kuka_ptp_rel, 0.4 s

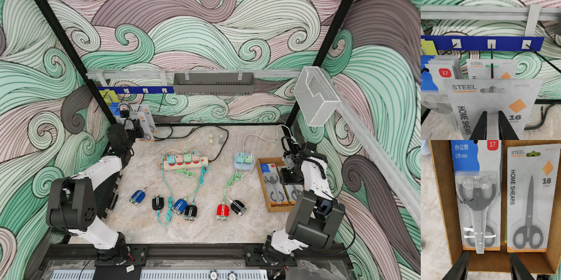R joints -25 88 68 -62 -6 -27, 275 -411 120, 16 5 -99, 5 -100 -4, 46. L joints -1 95 61 28 -1 0, 522 299 270, 99 0 -12, 0 -100 1, 12. Camera -108 -69 883, 64 1 -77, 0 -100 -1

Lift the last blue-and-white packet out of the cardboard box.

R: PTP_REL {A1 0.35, A2 -6.54, A3 -16.04, A4 16.49, A5 -2.87, A6 1.56}
L: PTP_REL {A1 0.05, A2 1.21, A3 1.22, A4 -0.01, A5 0.00, A6 0.00}
L: GRIP(6.6)
